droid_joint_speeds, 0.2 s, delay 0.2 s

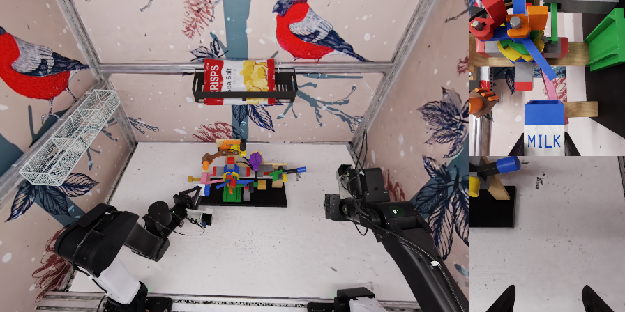R joints 8 54 59 -58 5 6, 249 -287 214, 60 0 -80, 0 -100 0, 59. L joints -17 95 14 76 13 89, 349 154 125, 86 -51 -8, -9 2 -100, 31. Camera -120 -6 802, 70 4 -72, 3 -100 -2

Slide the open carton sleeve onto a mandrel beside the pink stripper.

[0.00, 0.00, 0.00, 0.00, 0.00, 0.00, 0.35, 0.01, 0.02, 0.01, 0.04, 0.02, -0.01, 0.70]
